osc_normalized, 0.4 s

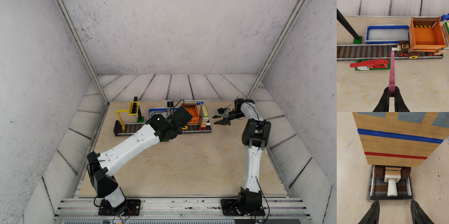R 494 -254 83, 9 83 -55, 98 2 18, 43. L 310 50 285, 69 0 -72, 1 -100 1, 8. Camera -125 54 880, 66 1 -75, 0 -100 -1

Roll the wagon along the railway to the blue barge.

[0.001, 0.008, -0.012, 0.000, 0.000, 0.000, 0.06, 0.002, -0.002, 0.002, 0.000, 0.000, 0.000, 1.00]
